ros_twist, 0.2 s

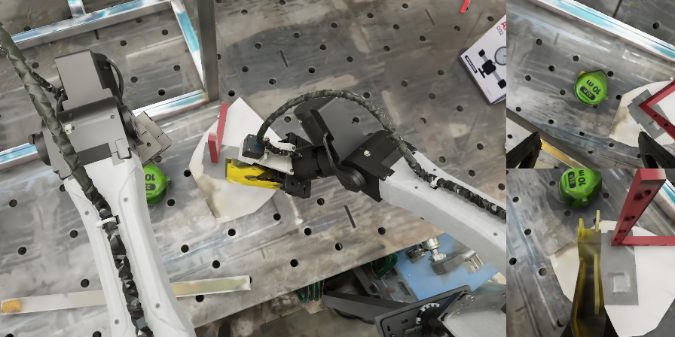R 355 37 76, 21 60 -77, 92 -40 -5, 14. L 412 258 165, 22 11 -97, 45 -89 0, 93. Camera 197 147 743, 25 -13 -96, -28 -96 6

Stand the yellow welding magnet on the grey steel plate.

right_twist: {linear: {x: 0.002, y: 0.001, z: -0.006}, angular: {x: 0.00, y: 0.00, z: 0.00}}
right_gripper: {position: 0.000}
left_twist: {linear: {x: 0.000, y: 0.000, z: 0.000}, angular: {x: 0.00, y: 0.00, z: 0.00}}
left_gripper: {position: 0.093}
